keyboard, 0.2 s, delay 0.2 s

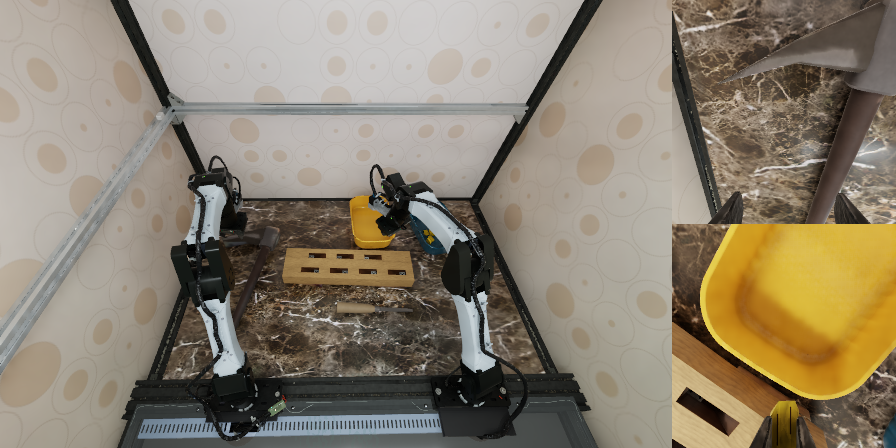R 181 762 601, -15 97 22, 80 -1 60, 16. L -331 729 557, -10 99 9, 99 11 -3, 55. Camera 886, 1 77 64, 100 -1 0

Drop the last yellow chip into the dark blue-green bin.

R> d27 w8 k1 e3 l1 x15
